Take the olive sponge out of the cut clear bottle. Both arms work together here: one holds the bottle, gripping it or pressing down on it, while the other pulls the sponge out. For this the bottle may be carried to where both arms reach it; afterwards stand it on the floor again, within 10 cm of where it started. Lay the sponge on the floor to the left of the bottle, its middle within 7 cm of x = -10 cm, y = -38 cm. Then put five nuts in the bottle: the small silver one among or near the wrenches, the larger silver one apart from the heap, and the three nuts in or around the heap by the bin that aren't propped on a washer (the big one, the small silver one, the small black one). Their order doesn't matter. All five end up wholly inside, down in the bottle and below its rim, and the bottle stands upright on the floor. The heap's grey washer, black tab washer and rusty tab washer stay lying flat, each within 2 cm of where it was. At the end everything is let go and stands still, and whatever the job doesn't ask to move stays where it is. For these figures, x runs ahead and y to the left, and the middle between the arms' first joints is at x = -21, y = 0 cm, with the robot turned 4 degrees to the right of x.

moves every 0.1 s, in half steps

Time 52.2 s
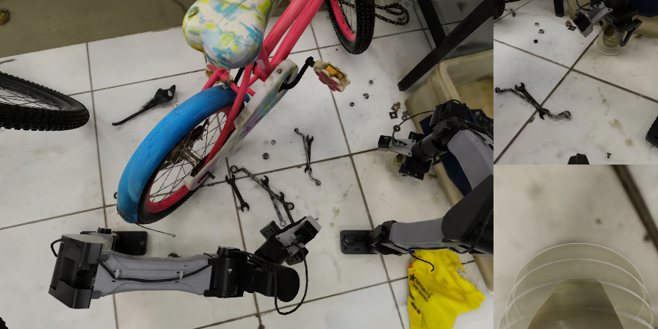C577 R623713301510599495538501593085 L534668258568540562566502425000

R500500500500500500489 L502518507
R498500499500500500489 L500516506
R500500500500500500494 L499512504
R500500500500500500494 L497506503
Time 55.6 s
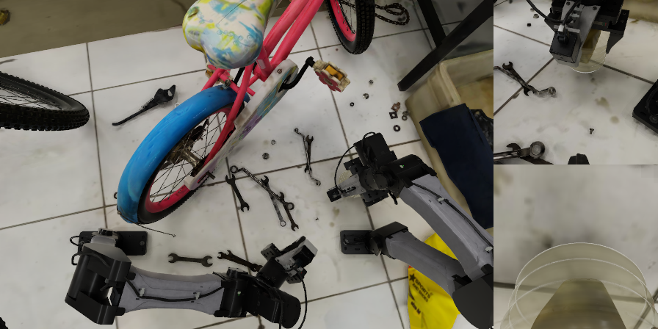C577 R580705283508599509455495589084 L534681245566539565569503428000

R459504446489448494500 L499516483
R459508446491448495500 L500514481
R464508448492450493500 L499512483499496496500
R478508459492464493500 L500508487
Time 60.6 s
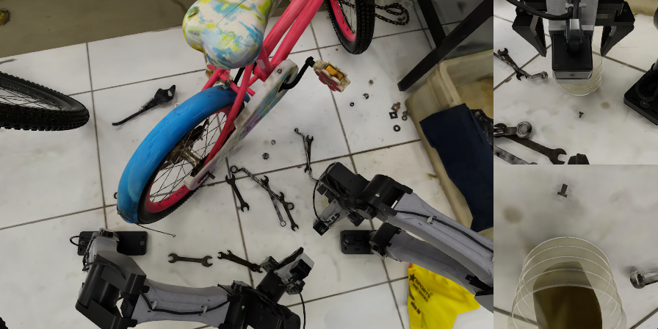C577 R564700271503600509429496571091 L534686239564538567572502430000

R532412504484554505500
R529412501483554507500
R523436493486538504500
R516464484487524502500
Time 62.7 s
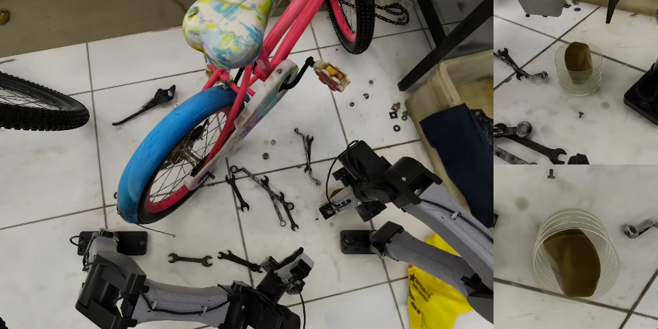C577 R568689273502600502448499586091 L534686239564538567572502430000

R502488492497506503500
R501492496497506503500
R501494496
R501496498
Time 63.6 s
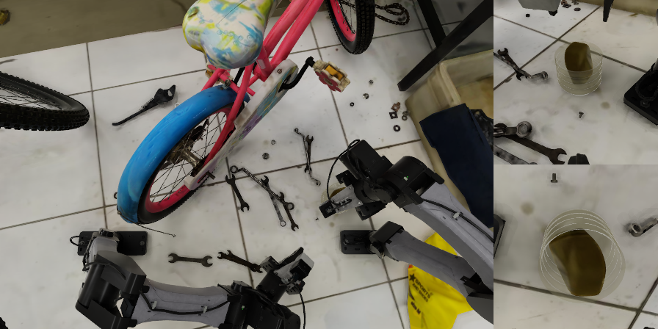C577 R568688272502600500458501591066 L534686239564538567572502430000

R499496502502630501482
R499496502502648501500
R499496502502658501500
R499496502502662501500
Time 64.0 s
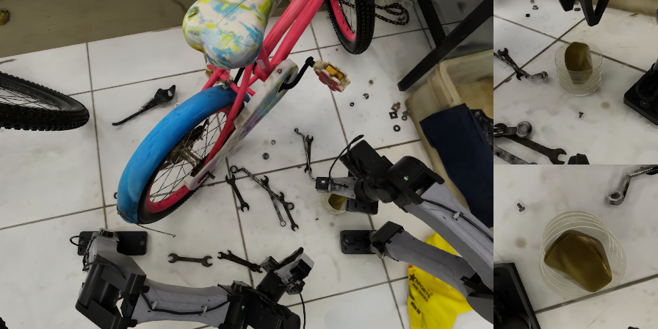C577 R568688272502600500525500597056 L534686239564538567572502430000

R497496503502664501500
R497496503502666501500
R497496503504666501500
R499498504504666501500
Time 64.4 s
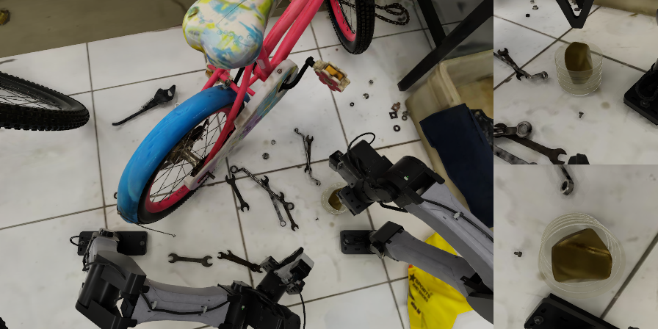C577 R568688272501600499586500551056 L534686239564538567572502430000

R499498504502652501500 L520506521
R498498506502640501500 L539514542
R498498506504624501500 L553520557
R500498506504618499500 L564522569
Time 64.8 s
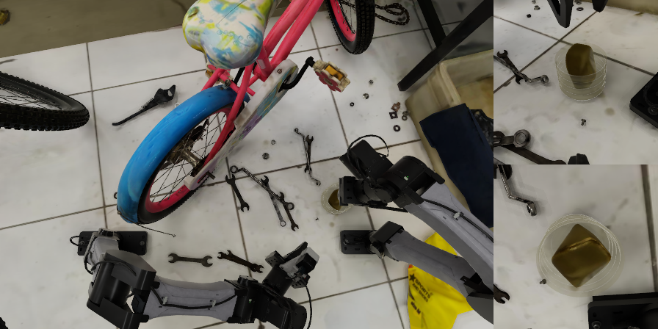C577 R568688271500600498599500488056 L538689244562538569573504432000

R500498506504616499500 L568518569497504497500
R500498506504612499500 L571512559497508495500
R501498509504582499500 L573512553497510495500
R501498511504550501500 L573512553497510495500
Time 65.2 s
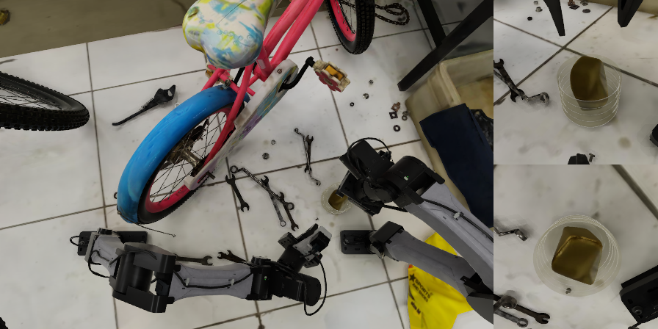C577 R568688271500600498583499444056 L547693255561538570574505433000

R500498513504526501500 L569514552496510494500
R500498513504514501500 L553508538496510494500
R500498513504508499500 L545506530497510497500
R499498515504504499500 L543502523497510495500
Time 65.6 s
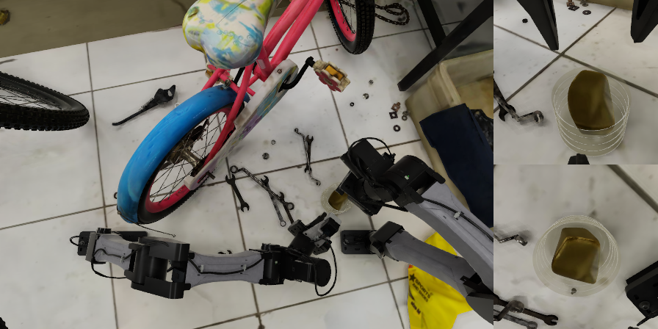C577 R568688271499600498578499438056 L553696261561538570574504433000

R499498515 L543502523497510495500
R501498515 L536506524497508497500
R501498515 L532506525497508497500
R501498515 L529504520497508497500
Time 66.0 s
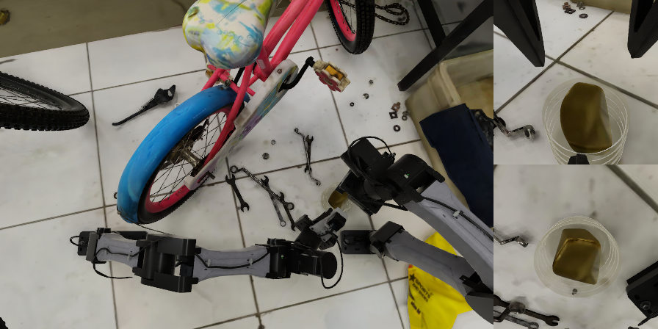C577 R568688271499600498578499437056 L558696265562538569574504432000

R500498513 L526504517497508497500
R500498513 L524504516497508497500
R500498513 L524506516497508497500
R500498513 L522506518497508497500
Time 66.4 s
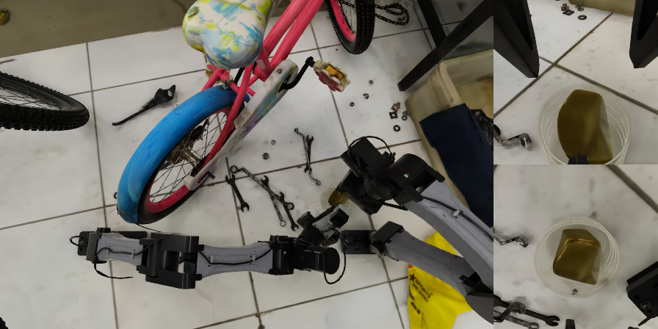C577 R568688272499600498578499437056 L560697267562538569573503432000

R500498513 L519504513499506497500
R500498513 L516502509499506497500
R501500511 L513500504497506497500
R501500509 L511500504497506497500
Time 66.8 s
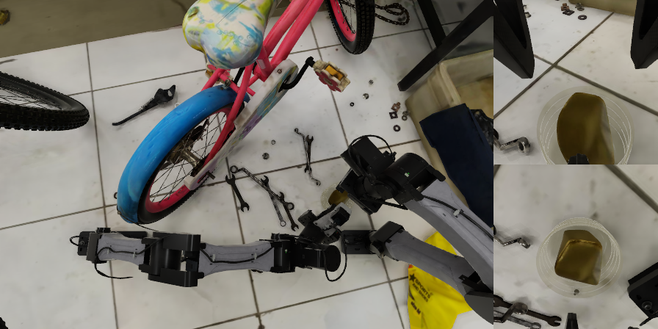C577 R568687272499600498577499437056 L560698268562538569573503432000

R499500508 L511500504497506497500
R499500508 L511500504497506497500
R499500508 L511500504497506497500
R499500508 L511500504497506497500
R499500508 L509498505499506497500
R499500508 L507498504
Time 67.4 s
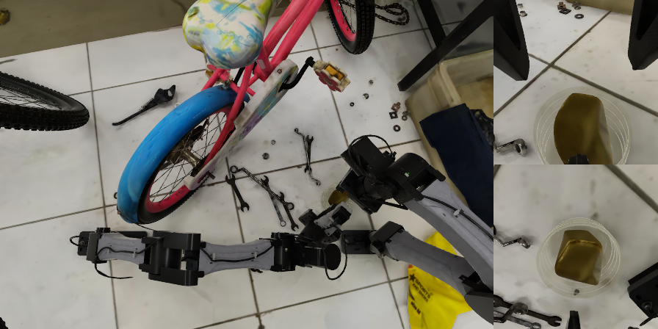C577 R568687272499600498577500437056 L561698268563538567572503431000

R499500508 L505498504
R500500506 L504498499
R501500504 L504498499
L504498499
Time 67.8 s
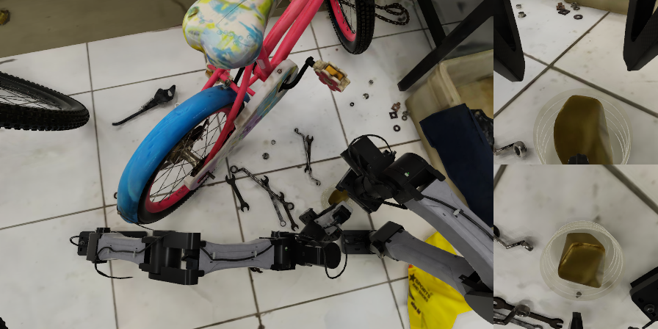C577 R568687273499600500577500437056 L561698268564538567572503430000

hold
hold
L503496499
L503496499
L503496499
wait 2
R501526498 L503512499
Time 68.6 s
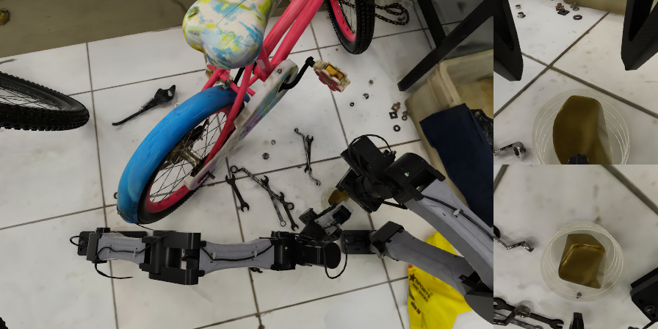C577 R568687273499600500577501437056 L562698268564538567571502430000

R501546496 L503522497
R502550492 L501526496
R505552491 L499530497
R501546496 L499526497
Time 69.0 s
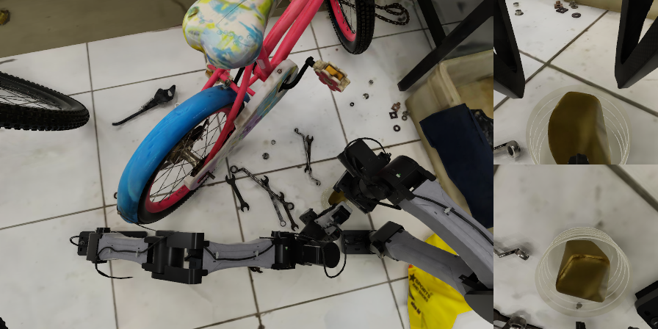C577 R568693273500600500577500437056 L562700268564537567571502430000

R502546494 L497526495
R502540494 L497528495
R502534494 L495528496
R502524494 L495528496
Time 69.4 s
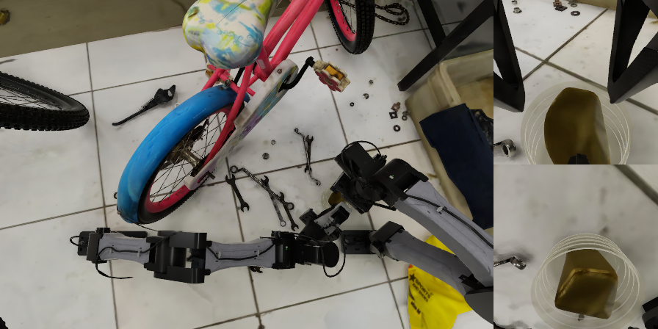C577 R567698273499600501577501437056 L563702268565537567571501430000

R504518493 L494528494
R505514491 L494532494
R506514487 L494536494
R508514488 L492536493
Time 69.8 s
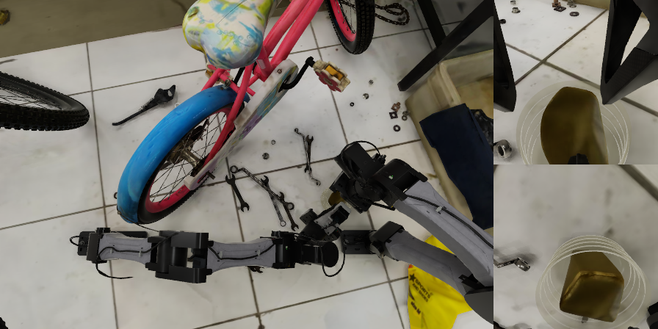C577 R567698274498600502577503437056 L563703268565536567571500430000

R509514486 L489536494
R509514486 L487536494499500508500
R509514486 L487536496499500508500
R509514486 L487536496499500508500
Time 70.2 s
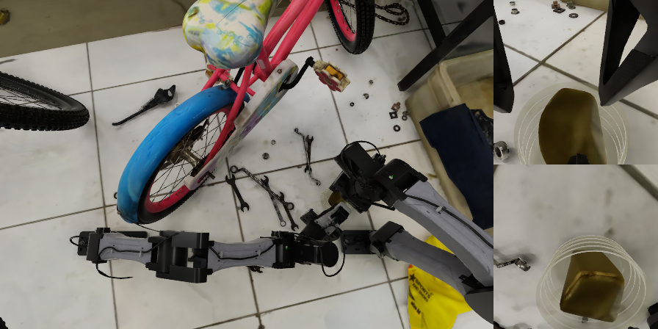C577 R567699274498600502577502437056 L564703268566535567571499430000

R509514486 L487536494499500508500
R508510488 L487536494499500508500
R502504494 L487536494499500508500
L487536494499500508500
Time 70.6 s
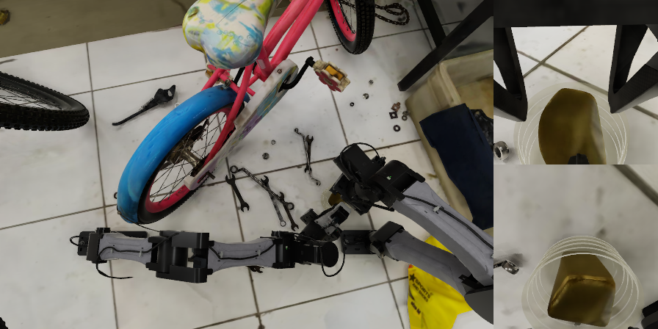C577 R568700273500600500577500437056 L564703268566535567571499430000

L487536494499500508500
L487536496499500510500
L485534499501500511500
L485534499500500513500
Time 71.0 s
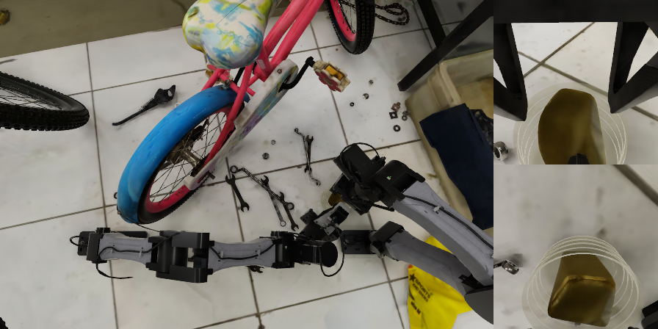C577 R568700273500600500577500437056 L564703268566534567571498430000

L485534499500500513500
L485534499500500513500
L485534499500500513500
L485534499500500513500
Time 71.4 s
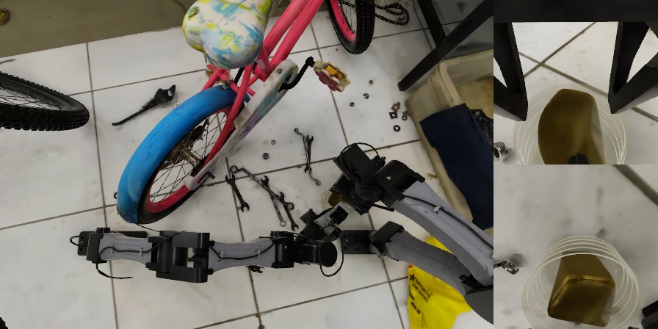C577 R568700273500600500577500437056 L564703268567534567571497430000

L485534499500500513500
L485534499500500513500
L485534499499500515500
L485534499499500515500
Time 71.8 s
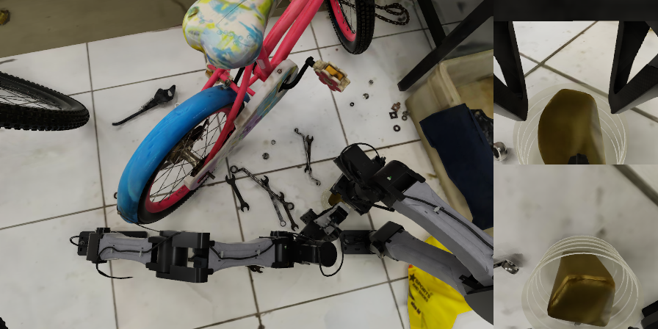C577 R568700273499600500577500437056 L564703268567533567571497430000

L485534499499500515500
L485534499499500515500
L485534499499500515500
L485534499499500515500
L485534499499500515500
R501508498 L485534499499500515500
R503518499 L487530500500500513500
R502524501 L487528500500500513500
R499526502 L487530500500500513500
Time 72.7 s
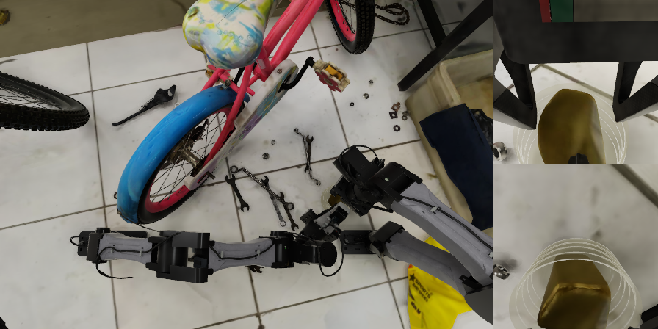C577 R569703272500600499577499437056 L564703268567533567571497430000

R494516504 L487528500500500513500
R494516504 L487530500500500513500
R496514507 L487530500500500513500
R497518503 L487528500500500513500
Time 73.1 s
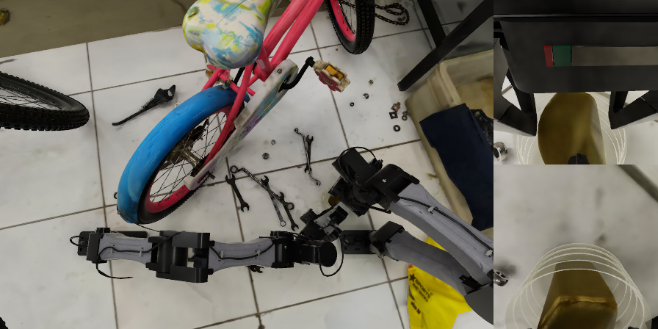C577 R568705272499600500577501437056 L564703268567533567571497430000

R497520503 L487530500500500513500
R497522503 L487530500500500513500
R499518504 L487530500500500513500
R499514504 L487530500500500513500
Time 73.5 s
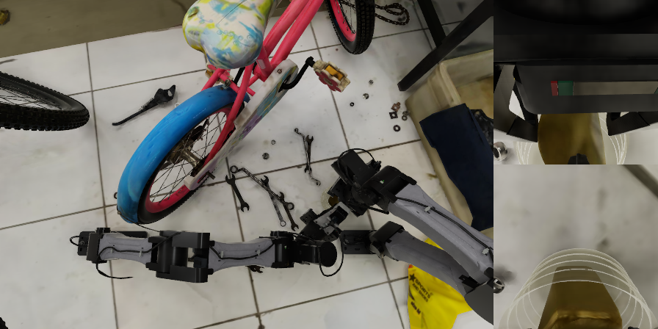C577 R568707272499600501577502437056 L564703268567533567571497430000

R497508503 L487530500500500513500
R497506501 L487528502500500513500
R500506500 L487528502500500513500
R500506500 L487530500500500513500
R500506500 L487530500500500513500
R500506500 L487528500500500513500
R501506498 L487530500500500513500
R501506498 L487530500500500513500
R501506498 L487530500500500513500
R500506500 L487528500500500513500
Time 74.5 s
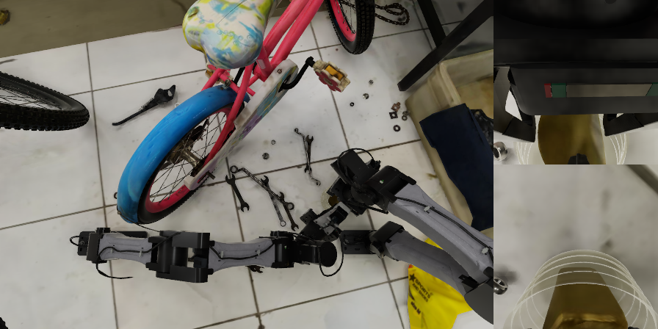C577 R568708272498600501577502437056 L564703268567534567571497430000

R500506500 L487530500500500513500
R500504500 L487528500500500513500
L487528500500500513500
L487530500500500513500
R500506500498500499495 L487530500500500513500
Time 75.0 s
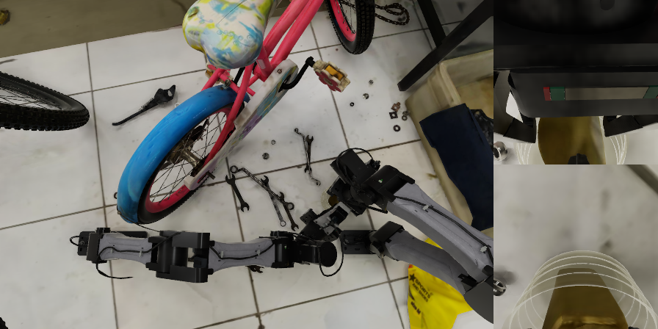C577 R568708272499600501577501437056 L564703268567534567571497430000

R500510500498500499495 L487530500500500513500
R500510500498500499492 L487528500500500513500
R500508500498500499492 L487530500500500513500
R500504500498500499492 L487530500500500513500
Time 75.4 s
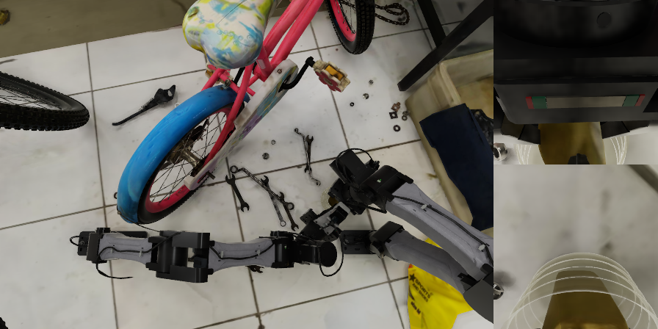C577 R568709272499600501577501437045 L564703268567534567571497430000

R500504500498500499492 L487528500500500513500
R500504500498500499492 L487530500500500513500
R501504498498500499492 L487528500500500513500
R501504498498500499492 L487530500500500513500
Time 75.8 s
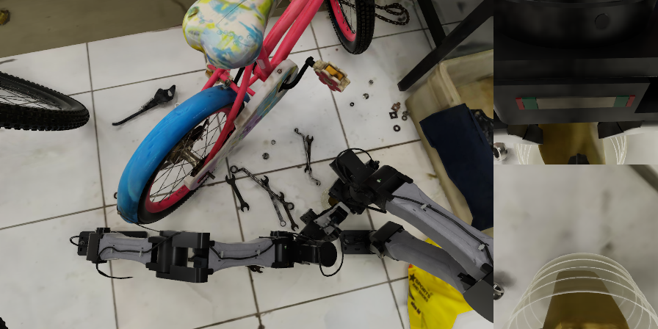C577 R568709272499600501577501437042 L564703268567534567571497430000

R501502498498500499495 L487528500500500513500
R502472501498500499495 L487528500500500513500
R504442501498500499506 L487528502500500513500
R505414504 L487530500500500513500
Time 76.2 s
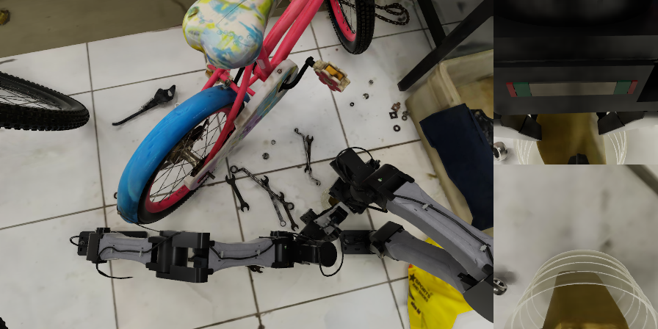C577 R567706273499600501577501436041 L564703268567534567571497430000

R506424502 L487530500500500513500
R518422495497496497500 L487528500500500513500
R525418489494492498500 L487530500500500513500
R526408492494488500500 L487530500500500513500
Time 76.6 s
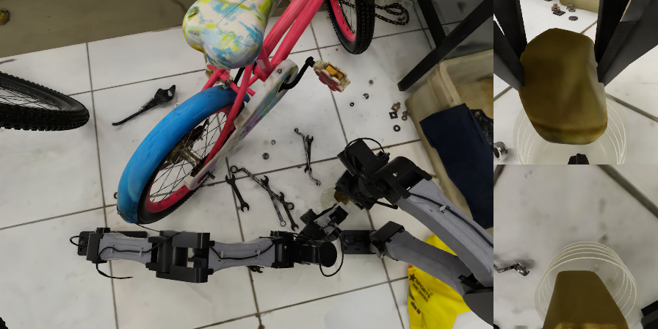C577 R569695276500600503577502437041 L564703268567533567571497430000

R549432491494474500500 L487530500500500513500
R573460484492458499500 L487530500500500513500
R589482479490446497500 L487528500500500513500
R589488479492436499500 L487530500500500513500
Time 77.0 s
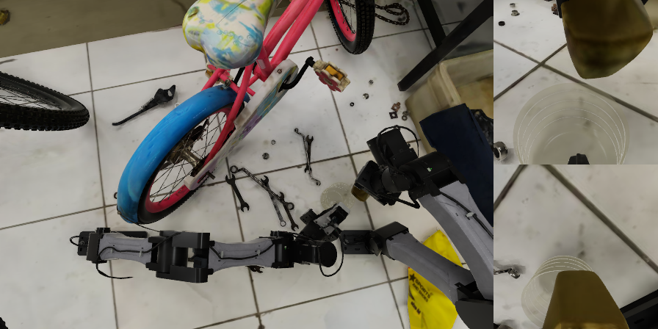C577 R580688278500600504584502445041 L564703268567533567571497430000

R585498477492430499500 L487528500500500513500
R583506479490426499500 L487530500500500513500
R565532481491430501500 L487530500500500513500
R547556484493438502500 L489528501500500513500
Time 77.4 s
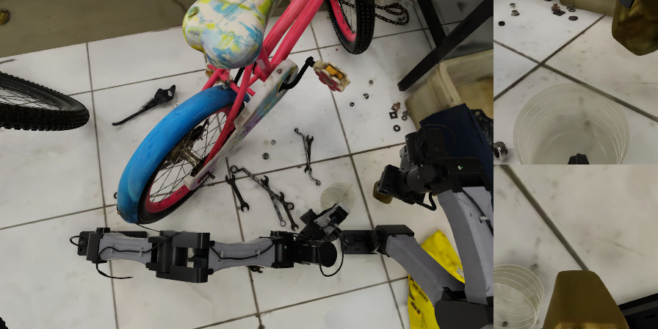C577 R595692275502600499594498467041 L564703268567533567571497430000

R532564492497448503500 L487530500500500513500
R514566509504462506500 L493500502500500513500
R504562520511474504500 L497480501500500513500
R499560523511482504500 L500462500500500513500
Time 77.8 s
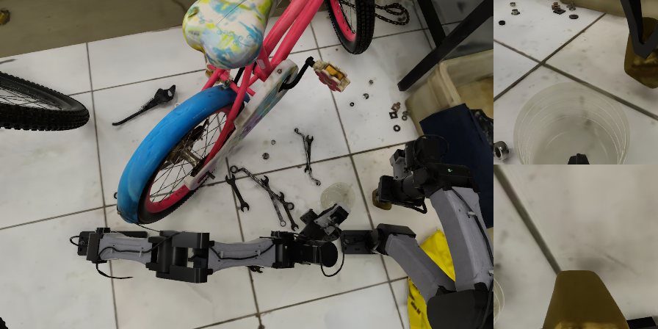C577 R598703272501600495598498483041 L564703268566535567572499430000

R497538522511490504500 L500462500499500508500
R498522525510494503500 L504448499
R497514522510496503500 L506436500
R497516516505496504500 L509428499
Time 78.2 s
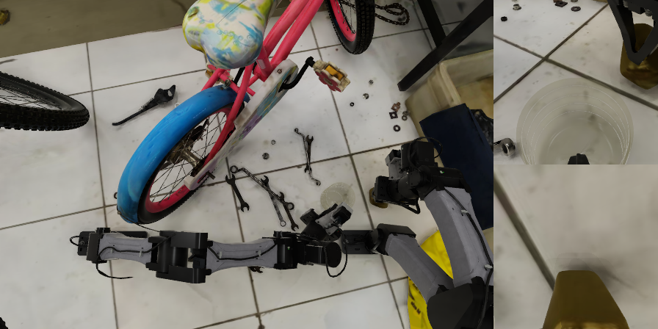C577 R598707274502600498599498485041 L563703268563539567572504430000

R497514510503498503500 L511424499
R497510510 L513420500499500491500
R497510510 L515414499499500489500
R496510507 L517408499499500485500
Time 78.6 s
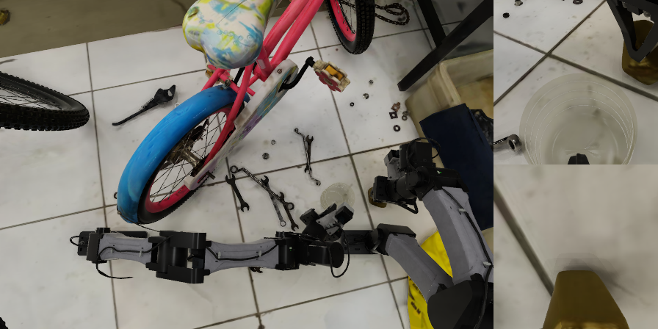C577 R598709275502600499599498485041 L562703268561543567571508430000

R496510505 L520402498500500481500
R496508505 L523396499499500479500
R496506507 L524398497499500477500
R496504507 L525398500500500475500
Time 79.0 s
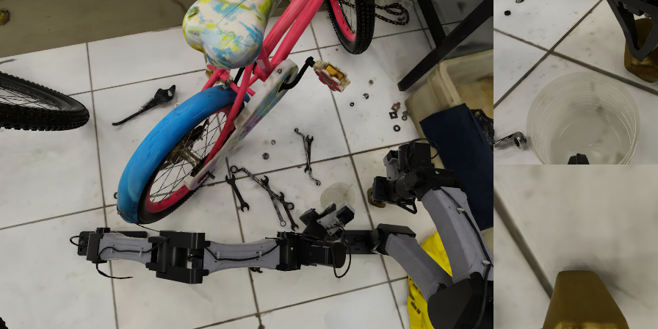C577 R598710274502600499599498485041 L562703268559545567571511430000

R496504505 L526400498499500472500
R496502505 L527398501499500470500
R496502505 L528398499499500470500
R496502505 L528396499499500470500
R496502505 L528398499499500470500
R496502505 L528396499499500470500
R496502505 L528396499499500470500
R496502505 L528396499499500470500
R496502505 L528396499499500470500
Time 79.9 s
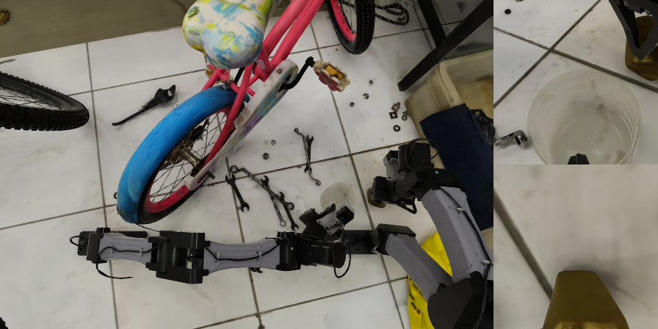C577 R598710274502600499599498486041 L562703268559545567571511430000

R497502503 L528396499499500470500
L525404500499500472500
L519418500499500477500
L513434500500500481500
